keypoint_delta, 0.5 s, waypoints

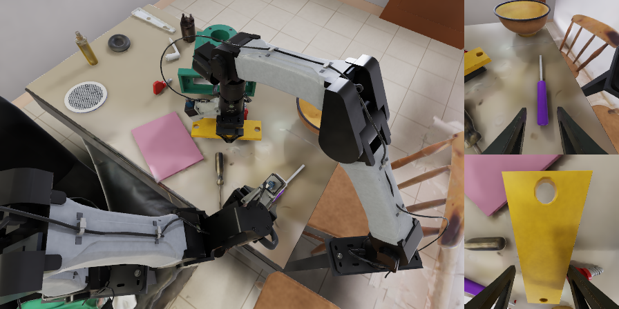R 15 557 375, -1 100 -2, 3 2 100, 77. L 98 541 163, 60 57 55, 68 -1 -73, 47. Camera 605, 4 89 46, 100 -4 0

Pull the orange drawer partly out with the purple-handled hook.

R504445505502500495502500505 L510520510503500497497500503
